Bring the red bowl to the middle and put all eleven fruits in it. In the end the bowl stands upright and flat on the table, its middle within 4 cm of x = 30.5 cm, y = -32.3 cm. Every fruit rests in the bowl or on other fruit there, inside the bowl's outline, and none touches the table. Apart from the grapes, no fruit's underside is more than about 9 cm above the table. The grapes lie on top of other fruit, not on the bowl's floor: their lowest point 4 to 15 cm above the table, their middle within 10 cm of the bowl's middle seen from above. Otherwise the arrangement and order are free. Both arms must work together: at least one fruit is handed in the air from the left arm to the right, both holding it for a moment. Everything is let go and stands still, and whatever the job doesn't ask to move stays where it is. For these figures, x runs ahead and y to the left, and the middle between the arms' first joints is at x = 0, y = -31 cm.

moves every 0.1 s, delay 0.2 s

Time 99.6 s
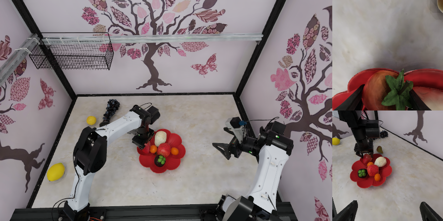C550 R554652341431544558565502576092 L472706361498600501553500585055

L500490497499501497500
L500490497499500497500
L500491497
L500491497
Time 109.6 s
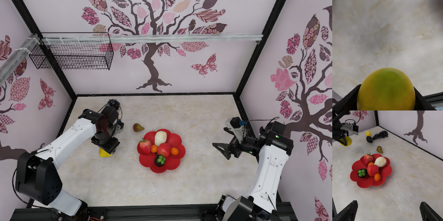C550 R554652341431544558565502576092 L436689348495600505584507447064

L590493530510513489500
L590493528509513489500
L590493527509514489500
L591492526509515489500
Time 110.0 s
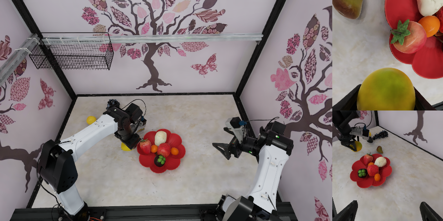C550 R554652341431544558565502576092 L461690355503599512575506435064

L591493524508516489500
L591493523508517489500
L590494521507517490500
L574507514506516491500
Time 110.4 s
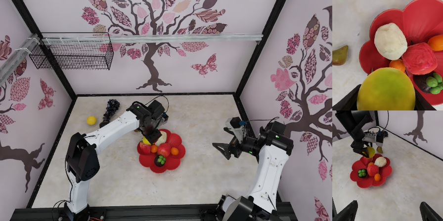C550 R554652341431544558565502576092 L488689364513597519565506425064

L559521507505515493500
L534534499502512496500
L524537501503510495500
L519534500503508494500
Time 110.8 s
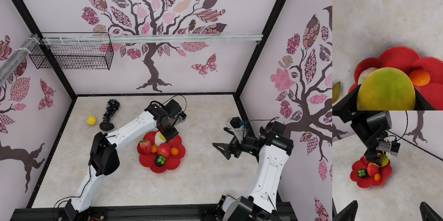C550 R554652341431544558565502576092 L508694369521595522555507417064

L518526501503506494500
L517508501504505494500
L519494503504504493500
L518492502504503493500
